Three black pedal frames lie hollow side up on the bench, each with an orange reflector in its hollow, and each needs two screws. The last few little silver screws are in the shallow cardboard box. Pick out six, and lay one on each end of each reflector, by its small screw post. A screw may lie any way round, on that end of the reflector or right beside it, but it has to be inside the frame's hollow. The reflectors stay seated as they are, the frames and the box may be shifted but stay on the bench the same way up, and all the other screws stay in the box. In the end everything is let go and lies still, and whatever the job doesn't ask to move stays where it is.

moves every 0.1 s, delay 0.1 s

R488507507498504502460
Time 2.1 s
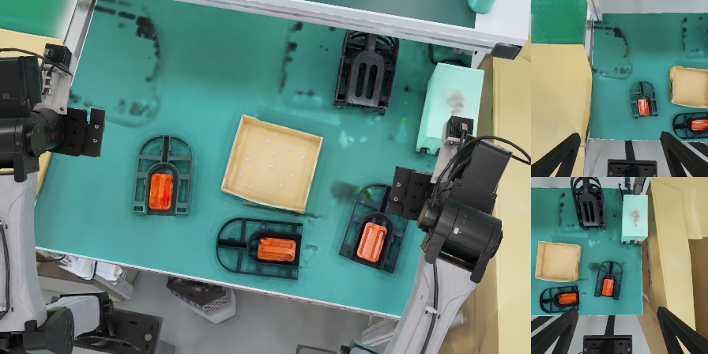C573 R561742320509588547598499482092 L425743348506589545599501485092

R477513513496509503460
R478514513496509503460
R479518514495514503473
R480519515495518503483
R474522518495519504500
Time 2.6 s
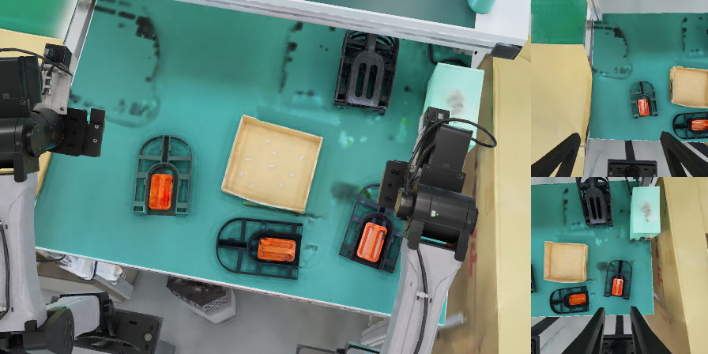C573 R551747325508590542597502476027 L425743348506589545599501485092

R482518514496516503500
R485518513496518502500
R482519514496519502500
R474523517495519503500
R482518513496516502500
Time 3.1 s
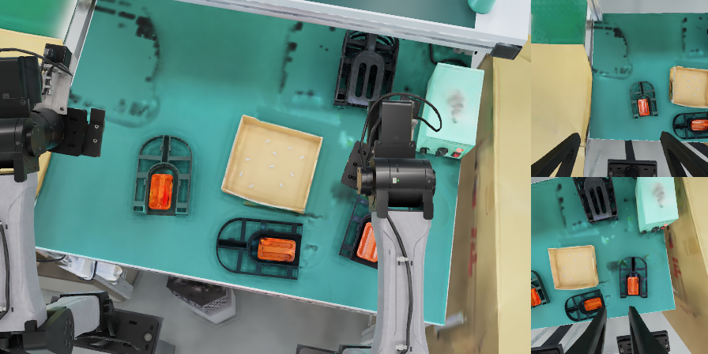C573 R539754331509594534593505462027 L425743348506589545599501485092

R483518513496517502500
R481518513497517502500
R474521517496518503500
R482515514497515502500
R483514515498516502500
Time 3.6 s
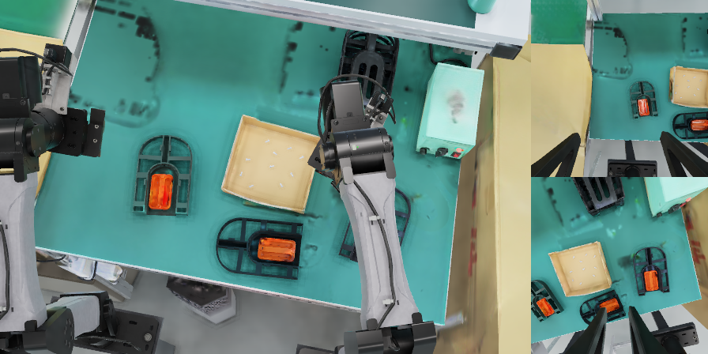C573 R528764337509597524585505448027 L425743348506589545599501485092

R481514515498516502500
R474519518497517502500
R481515513497514501500
R481518512497515501500
R481518512497516502500
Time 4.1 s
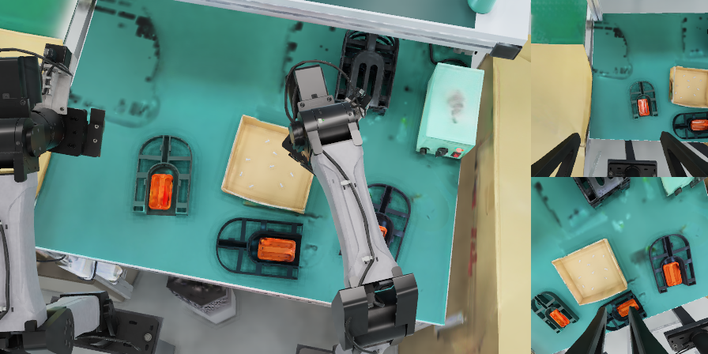C573 R520772342509598518576505436027 L425743348506589545599501485092

R474523516496516503500
R480519512496513502500
R480522510496514503500
R479523509496515505500
R474528511494516506500
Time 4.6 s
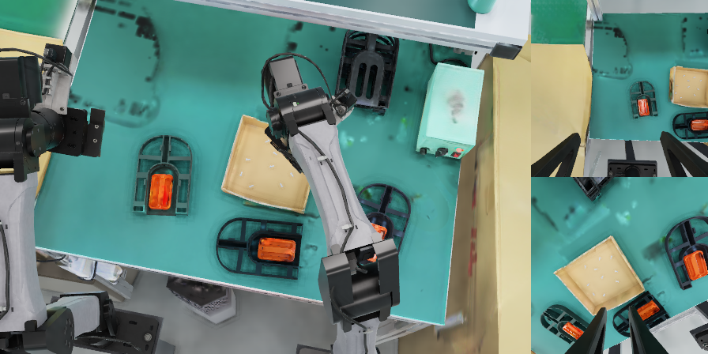C573 R512781348509599514565505424027 L425743348506589545599501485092

R478523508495512505500
R479527506494512505500
R480528504494514505500
R479533506493515505500
R482529503494512505500
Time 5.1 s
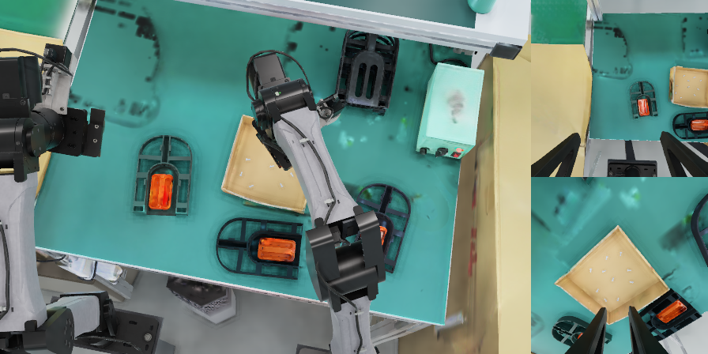C573 R505793353505600507553503415027 L425743348506589545599501485092

R487526500495509504500
R491521498496508503500
R494523495495506502500
R496527492493505501500
R497526490493504501500
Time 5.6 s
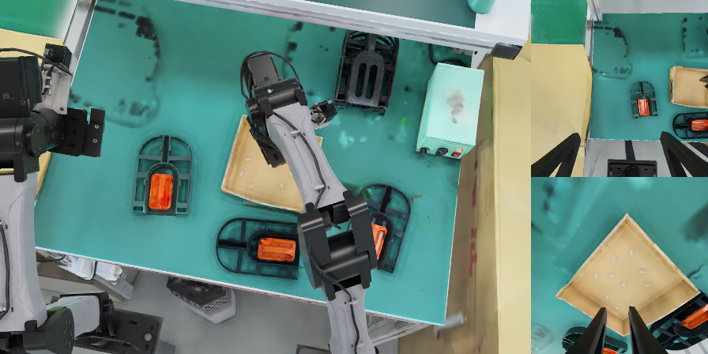C573 R502800356502600507546505411027 L425743348506589545599501485092

R497522490493504501500
R498519490494504501500
R498519490494504501500
R499520489493503500500
R499520489493503500500
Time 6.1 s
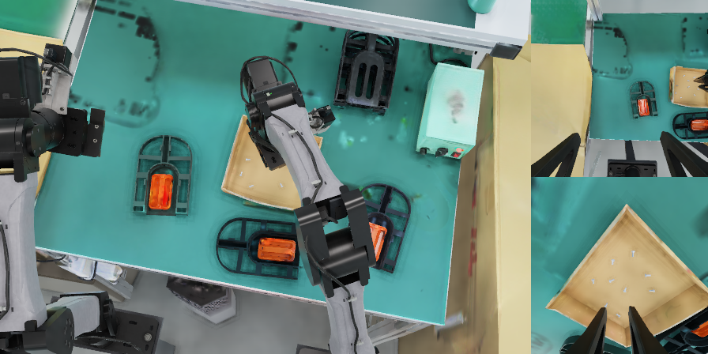C573 R501804356501600506543505410027 L425743348506589545599501485092

R500517490493503500500
R500513488493502500500
R501510488493502500500
R501510488493502500500
R501510488493502499500
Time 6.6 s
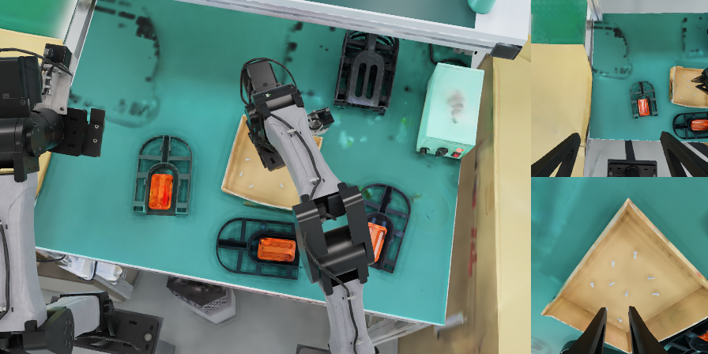C573 R501806356500600506543505410027 L425743348506589545599501485092

R501510488493502499500
R502508489494501499500
R502505489495501499500
R502502491496500499500
R502500493497500499500
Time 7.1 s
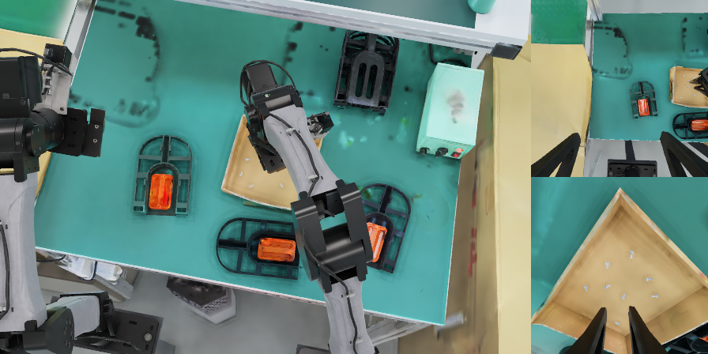C573 R501809354500600502541502409027 L425743348506589545599501485092

R501499496
R501499498
R500499499
hold
hold
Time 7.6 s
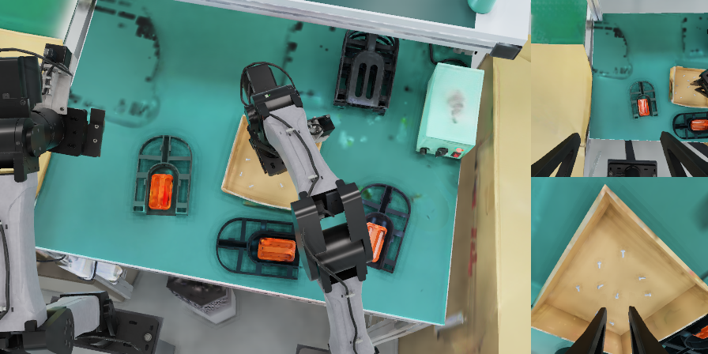C573 R501809353501600500541499409027 L425743348506589545599501485092

hold
R497507500
R496514499
R494520499
R493523503
R493523507503500501500
R494521509504500502500
R495519509504500502500
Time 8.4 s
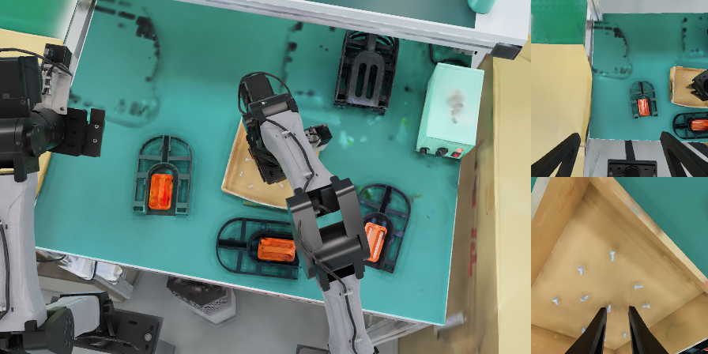C573 R501815350502600496541496409027 L425743348506589545599501485092

R495520509504500502500
R496522508504500502500
R496523508504500501500
R496515508503500501500
R496506508503500501500
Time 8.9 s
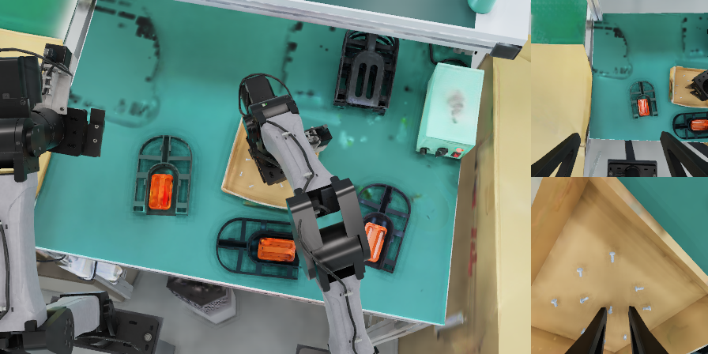C573 R501815350502600497541497409027 L425743348506589545599501485092

R495506508503500501474
R495507509503500501474
R497507505502500501490
R496507506
R496507506
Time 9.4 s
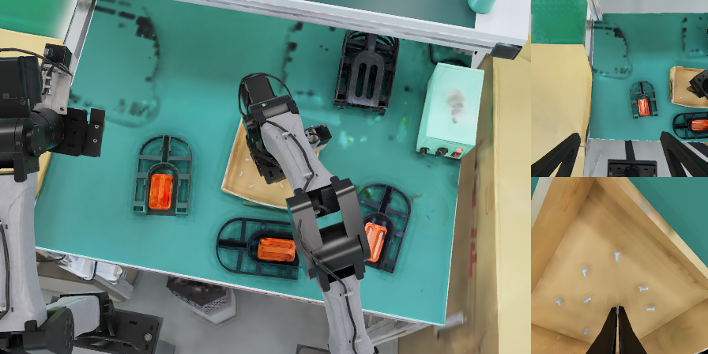C573 R501815351501600499541498409003 L425743348506589545599501485092

R497507506
R497495506 L514506499498497499460
R497483505 L528511499496494499460
R497482505 L527512499496493499460
R498471504 L525514500496489499470
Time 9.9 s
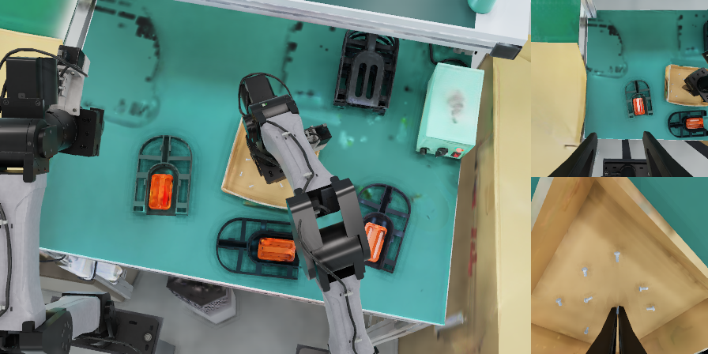C573 R500815352501600499541499409003 L433745347508590542599499483044

R501462500501502500498 L525516501495486500480
R504454496 L532519502494485500494
R504458495 L523515503496487500500
R512460487501504500497 L520517503496485500500
R519461481501506501498 L523518503496484500500
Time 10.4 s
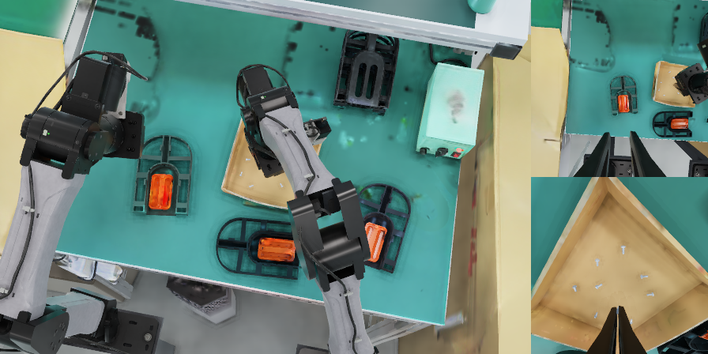C573 R500810352501600498540498408003 L444750346505593536600497494024

R526458475502508501497 L533521502495485500500
R521462481502507501497 L524517503496487500500
R524468480502508501498 L522518503496486500500
R525474478502508500498 L523518502496485500500
R529476472501509500498 L532522501495486500500
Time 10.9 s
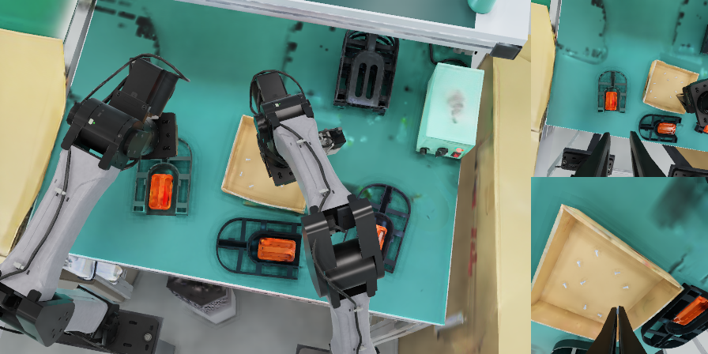C573 R507804344502600497533496406003 L457757345502596529600496506024

R522474483504507501498 L524517502497488501500
R521474486505507501497 L524516503497487501500
R523477484505508501497 L525515503498486500500
R527479479505509501498 L533519503497486500500
R521479486506507501498 L525513504498489500500
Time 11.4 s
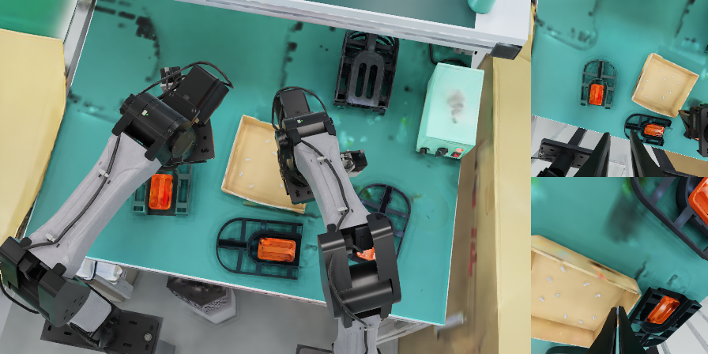C573 R516802335502600495524495403003 L469766344499598521599497517024

R520480487506507501498 L525512504499488499500
R522482486506507501498 L527513504498488499500
R527484479505508501498 L535518502497487499500
R522483486505507501498 L527515502497490499500
R520483487506506501498 L526517500497489499500
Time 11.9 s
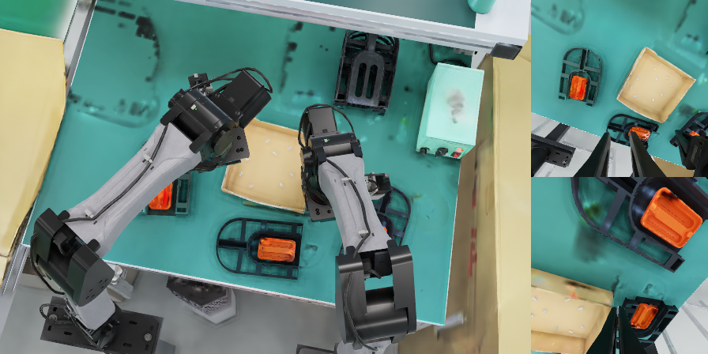C573 R525801327501600495514495401003 L481774345497599516596498527024

R521486485506506501498 L528518500496489498500
R526488478505508501497 L536523499495488498500
R520486485505506500498 L528520498495491499500
R519488487506505500498 L526521497495490498500
R521491485505505500498 L526522497494489498500
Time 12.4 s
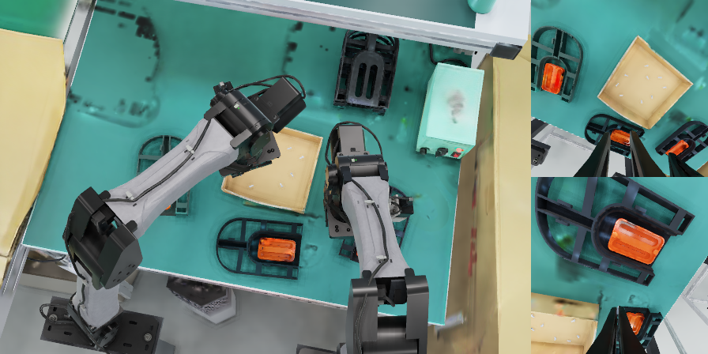C573 R532801321501600496505496400003 L491782345497599511593499538024

R526493478504506500498 L532527497494488498500
R521490486505504500498 L526523497494491499500
R518494487506503500498 L522527496494491499500
R519499486506503500498 L521528497494490498500
R522502483505504500498 L523532497494489498500
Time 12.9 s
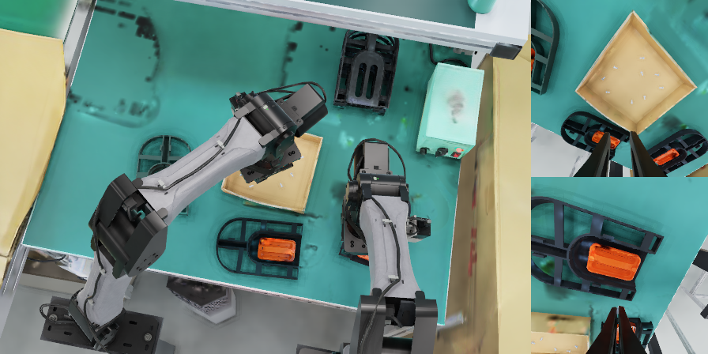C573 R540804313500600496495496400003 L500792345498600504588499548024

R518498489505503499498 L520528496494491499500
R511500497506500499498 L515525496495493499500
R506503502506498499498 L510521497497494499500
R504505502506498499498 L506520497497495499500
R505503503506499499498 L502523495496496501500
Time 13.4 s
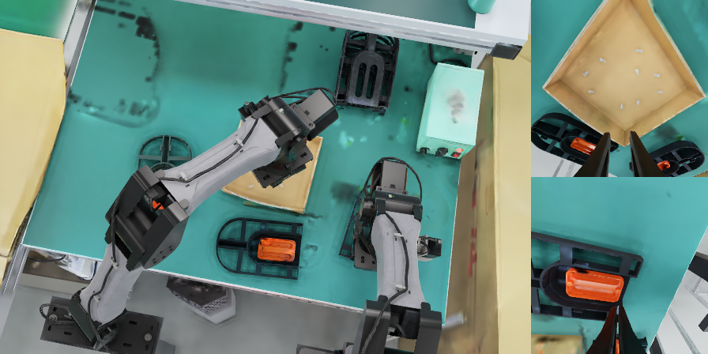C573 R544808309499600496491496401003 L506801345502600502584497554024

R505502504505499499498 L499526493495497503500
R505501504505499499498 L498524493495497503500
R504500504504499499498 L498522493495497503500
R504501502503499499498 L497520493496498503500
R504501502 L497520493496498503500
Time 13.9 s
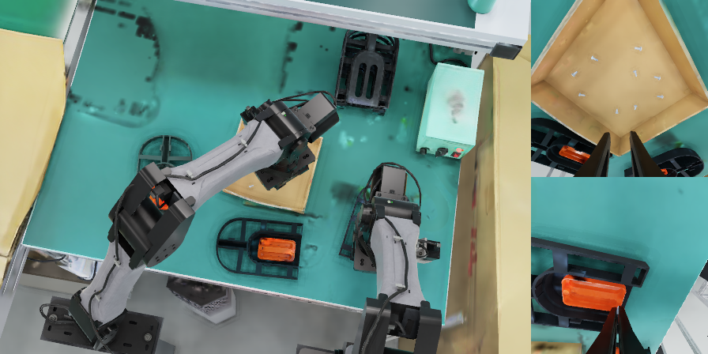C573 R544811310500600499490499401003 L507806345503600500583497556024

R504502501 L495521492495498504500
R504500501 L495518492495498504500
R504497501 L495515492496498504500
R504495501 L494512492496498504500
R504495501 L494511492496499504500
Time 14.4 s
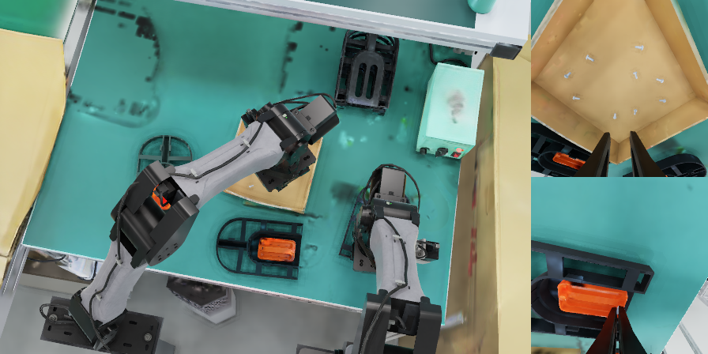C573 R544813310500600499490499401003 L507808345504600500582497557024

R504495500 L494510492496499504500
R504495500 L494510492496499504500
R503495500 L494510492496499504500
R502495500 L495507493497500504500
R501495500 L496503494497500503500
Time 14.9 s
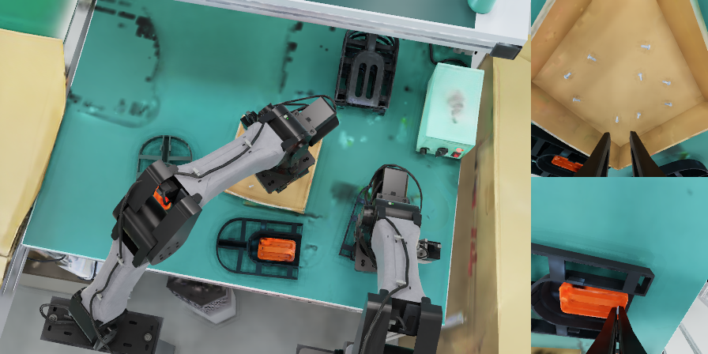C573 R545813310500600499491499400003 L507811344502600498581500558024

R501496500 L496500496
R501498499 L496499497
L498498498
R500500498 L499498500
hold
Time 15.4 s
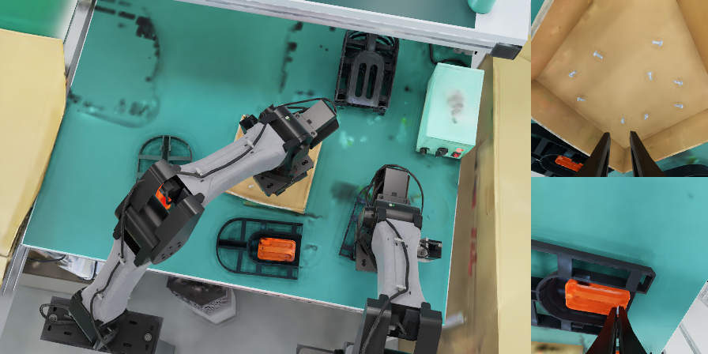C573 R545812310500600501491501400003 L505811343500600496581503558024

L501498502
L502498502
L503497502
L502497503
L502498502
hold
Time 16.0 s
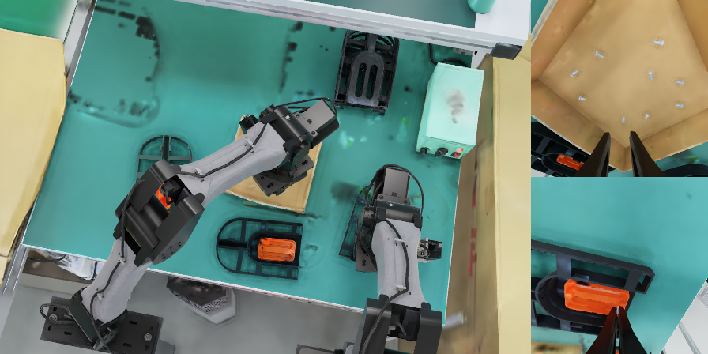C573 R545812310500600501491501400003 L506811343500600496581503558024

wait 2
L501507501
L502514502
L502520502
L502524502
L502525502
L502525501
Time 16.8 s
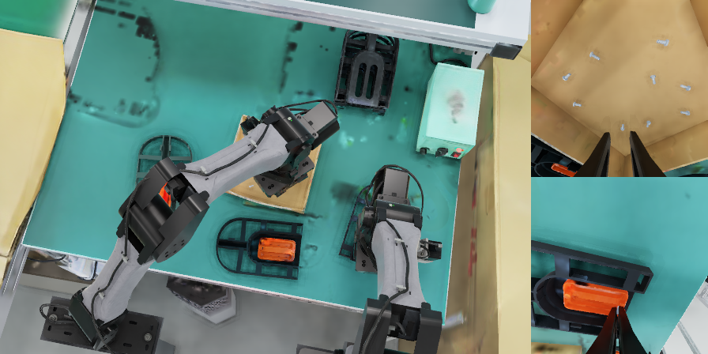C573 R545812310500600501491501400003 L506815343499600495581504558024

L502523502
L502521502
L502522501
L501524500
L501515500
L500506500
R500500500500501500514 L501507500501500499477
R500500500500501500513 L501507501502500499477
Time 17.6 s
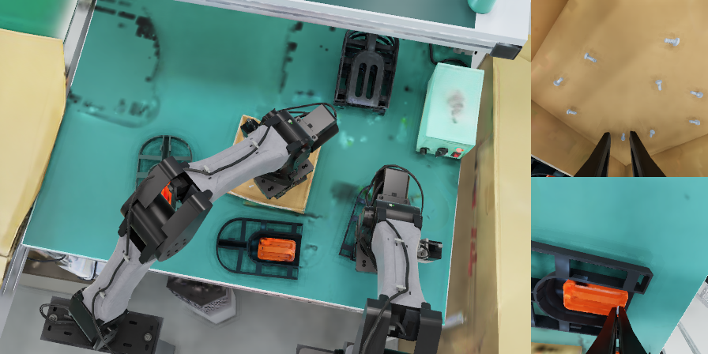C573 R545812310500600500491500400005 L507817344500600496581502558008

R500500500500501500510 L498507499501500500492
L498507499
L498507499
L498507499
R500487500 L498492499
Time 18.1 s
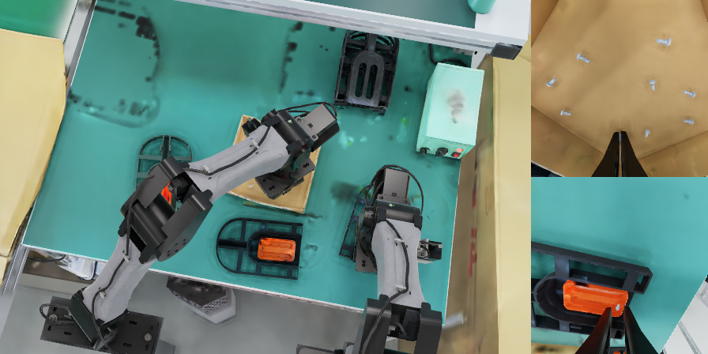C573 R545812310500600500490500400015 L507817344500600496581502558003

R500473500 L498476499
R494461509500496500500 L490459497500497500498
R488453520501493500500 L483442496501494500498
R480463526500491500511 L470443495502491499498
R475477525498490501511 L461448494503489498498
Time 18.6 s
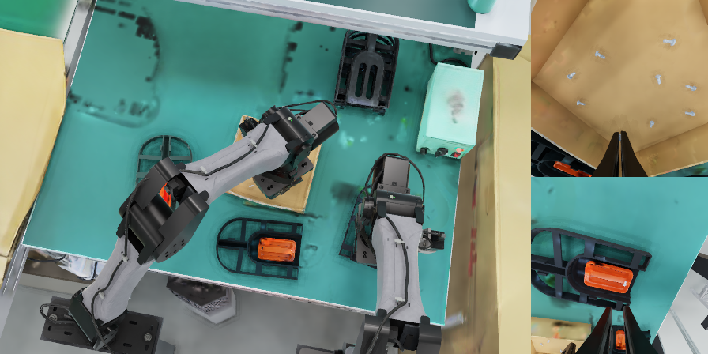C573 R542799315501600504496504400020 L504810342498600494580505560003

R475489522496491501506 L454460494502488498498
R475495524496492501500 L448475493501487500498
R474495529497492500500 L449483492501487500498
R474496531499492500500 L453485492501488499498
R474499532499492500500 L456485496503488497498
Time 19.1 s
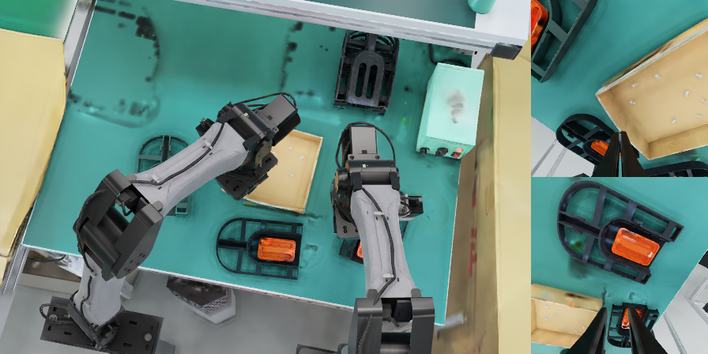C573 R532795324500600501509501400026 L485802338497600493570507571003

R475500531499492500500 L458486498505488496498
R475501532499492500500 L459488498505488496498
R474503533499492500500 L460491499505488496498
R473506532499492500500 L460493500506488496498
R474507531499492500500 L460496499505489497498
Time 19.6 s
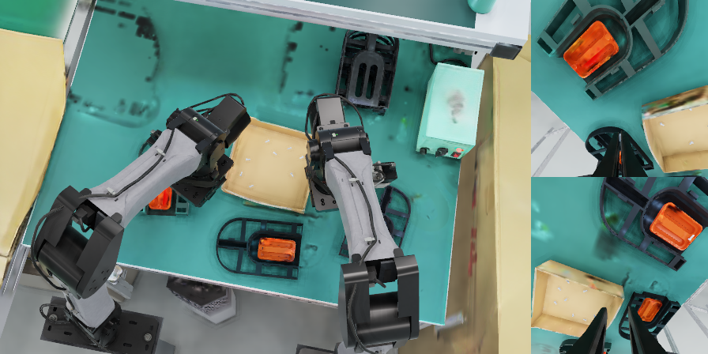C573 R522795336500600501519501402026 L467801335498600492558507581003

R474511531499491500500 L461500499506489497498
R475513530499491500500 L463503500506490497498
R476515528499491500500 L465505500506491497498
R482513520498492500500 L476502503506495497498
R488516514499493500500 L487505505507498497498
